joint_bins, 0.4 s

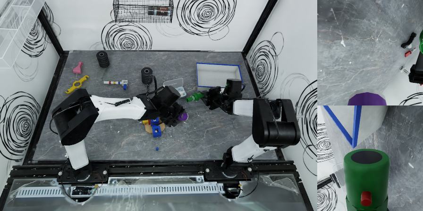R joints -3 86 30 15 -34 79, 355 -233 86, 66 51 -55, -58 -12 -81, 26. L joints -60 102 64 -9 7 -105, 218 -113 116, 23 -66 -72, 59 -49 64, 39. Camera -196 20 860, 53 -4 -85, -3 -100 3

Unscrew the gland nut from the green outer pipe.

128 128 128 128 128 128 37 116 161 185 50 124 139 70
